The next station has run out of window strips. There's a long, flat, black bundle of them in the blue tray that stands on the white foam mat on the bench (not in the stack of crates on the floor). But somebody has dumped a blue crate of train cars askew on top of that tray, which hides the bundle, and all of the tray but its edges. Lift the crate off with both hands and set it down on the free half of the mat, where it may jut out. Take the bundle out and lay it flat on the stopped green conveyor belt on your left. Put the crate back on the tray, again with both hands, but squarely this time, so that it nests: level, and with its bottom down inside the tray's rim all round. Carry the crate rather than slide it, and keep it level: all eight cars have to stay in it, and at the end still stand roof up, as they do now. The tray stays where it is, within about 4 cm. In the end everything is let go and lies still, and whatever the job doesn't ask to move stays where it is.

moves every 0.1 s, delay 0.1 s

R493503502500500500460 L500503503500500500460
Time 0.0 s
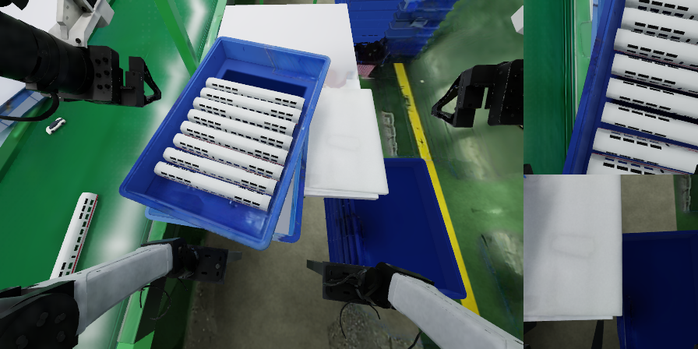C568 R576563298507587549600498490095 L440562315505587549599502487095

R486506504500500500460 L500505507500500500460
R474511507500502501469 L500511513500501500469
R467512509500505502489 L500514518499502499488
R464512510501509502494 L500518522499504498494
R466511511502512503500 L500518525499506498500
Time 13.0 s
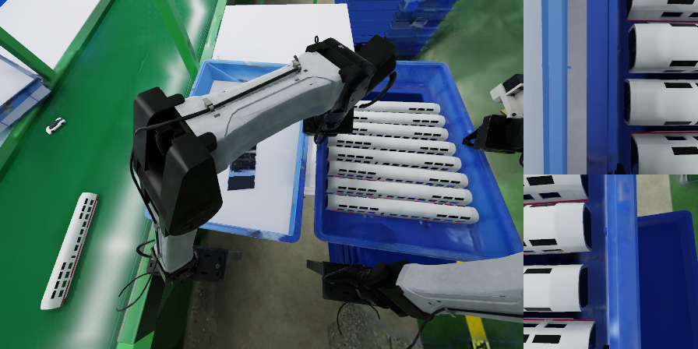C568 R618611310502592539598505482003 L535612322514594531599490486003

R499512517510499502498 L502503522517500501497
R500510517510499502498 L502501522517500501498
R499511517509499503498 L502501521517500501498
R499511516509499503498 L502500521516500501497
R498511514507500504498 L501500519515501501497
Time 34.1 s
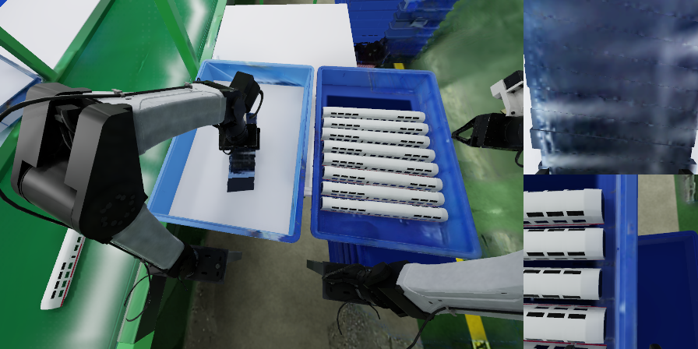C568 R619608314499588547599508487044 L478633326500598518600501498070

L500508493496500500505
L500508493496500500500
L500508493496500500500
L500508493496500500500
L500507493496500500500
L500508493496500500500
L500507493496500500500
L500507493496500500500
L500508493496500500500
L500508493496500500500
L500508493496500500500
L500508493496500500500
L500504496498500500500
L500500498500500500500
L500498498
L500495498
L500491498
L500487498
L500479498
L501472498
L501461500
L502452502
L502443503503500498500
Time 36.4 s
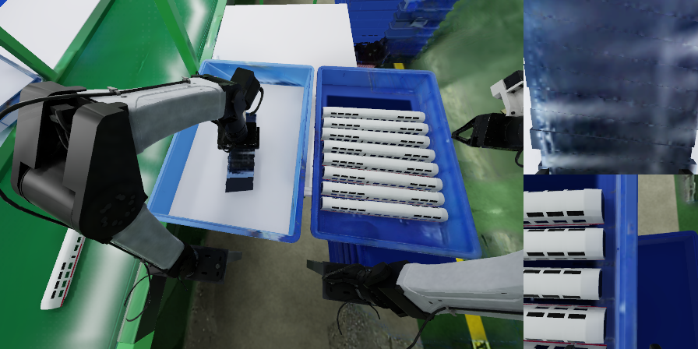C568 R619608314499588547599508487044 L478630325498599514600502498070

L501438501503500498500
L500436499
L498437496
L488441495
L479444494
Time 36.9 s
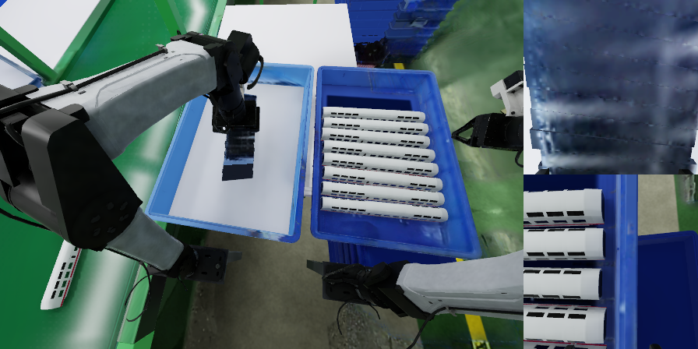C568 R619608314499588547599508487044 L479612328500599516600500498070

L467454495
L461461495
L458470495502503500500
L458474497503504500500
L459478499504505499500
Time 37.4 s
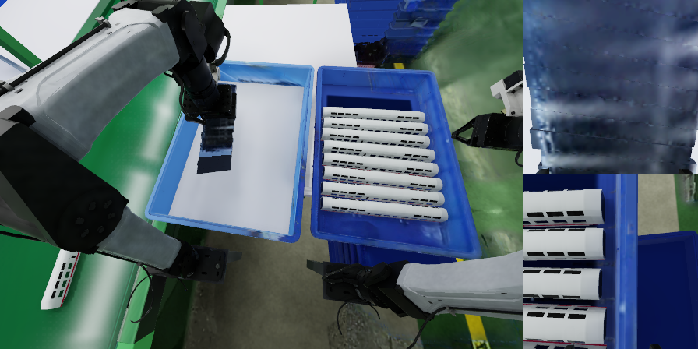C568 R619608314499588547599508487044 L465602328499599513600501501070

L459481500504506499500
L459484499504506499500
L460486498504506500500
L461486498504506500500
L462486499504506500500
